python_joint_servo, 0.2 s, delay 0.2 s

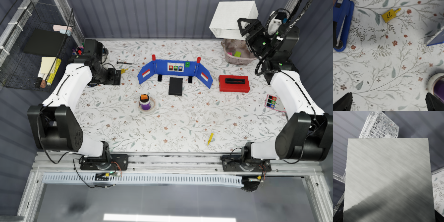R joints -4 76 61 10 -28 51, 435 -259 343, 91 40 -7, 18 -56 -81, 80. L joints -1 80 67 -52 1 0, 330 297 153, 42 -1 -91, -3 -100 0, 90. Camera -196 23 840, 47 2 -88, 1 -100 -1
right.servo_j([-0.070, 1.324, 1.057, 0.172, -0.481, 0.887])
right.gripper.move(0.080)
left.servo_j([-0.024, 1.396, 1.164, -0.900, 0.010, 0.004])
left.gripper.move(0.090)

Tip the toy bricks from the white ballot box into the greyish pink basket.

right.servo_j([0.074, 1.259, 1.338, -0.682, -0.673, 1.286])
right.gripper.move(0.039)
left.gripper.move(0.091)
